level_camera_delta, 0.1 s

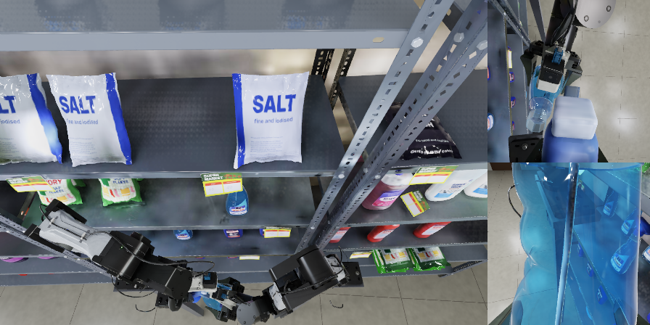R -110 977 135, -89 36 29, 29 -6 95, 76. L -145 771 110, 38 92 -13, -2 -14 -99, 31. Camera 1358, -1 83 55, 100 1 0

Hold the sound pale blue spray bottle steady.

R521498475492500503459 L503507502505511504469
